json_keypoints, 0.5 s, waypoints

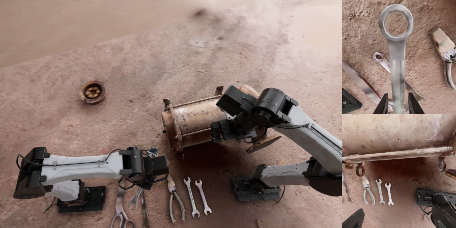R 138 -211 265, 11 15 -98, 13 -98 -14, 93. L 32 102 101, -1 2 -100, -46 -89 -1, 29. Camera -109 -7 864, 50 -2 -86, -6 -100 -1
{"right": {"points": [124.3, -229.3, 382.3, 130.4, -155.1, 272.4, 145.6, -266.3, 256.6]}, "left": {"points": [33.9, 99.8, 220.9, 21.1, 80.0, 100.7, 43.5, 123.6, 101.2]}}

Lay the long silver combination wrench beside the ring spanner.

{"right": {"points": [166.7, -305.9, 400.5, 186.3, -236.3, 289.0, 206.9, -348.3, 281.2]}, "left": {"points": [-13.3, 71.1, 207.3, -14.9, 62.6, 87.2, -13.1, 82.6, 87.5]}}
